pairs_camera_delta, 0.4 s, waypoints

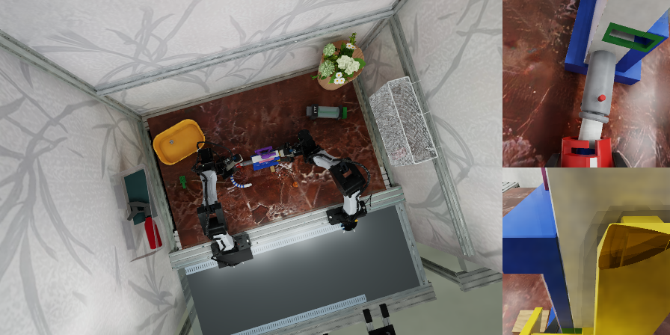R 118 -54 1330, -94 26 24, -26 -96 4, 41. L -76 -8 1337, 67 -13 73, 42 88 -24, 33. Camera 1378, 0 -5 -100

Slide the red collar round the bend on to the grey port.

R: position x=-2 y=+4 z=+0 rotation rx=-0.3 ry=+0.0 rz=-0.2 grip=-11 | L: position x=+5 y=+4 z=-2 rotation rx=-1.1 ry=+1.8 rz=+0.5 grip=-10
